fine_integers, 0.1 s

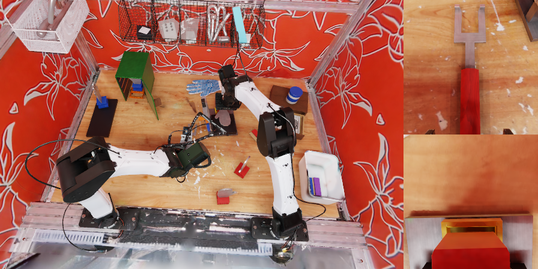R 498 -94 60, 31 12 -94, 11 -99 -9, 44. L 265 48 57, 68 -3 -74, -5 -100 -1, 50. Camera -118 -13 857, 50 1 -86, 6 -100 2
49846,-9432,6012,-29915,-1472,-4836,4374,26533,4792,5651,29143,-785,11386,5000

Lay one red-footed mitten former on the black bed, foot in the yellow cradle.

51102,-8916,8293,-29506,-1645,-7536,0,26526,4802,5652,29131,-809,11392,5046
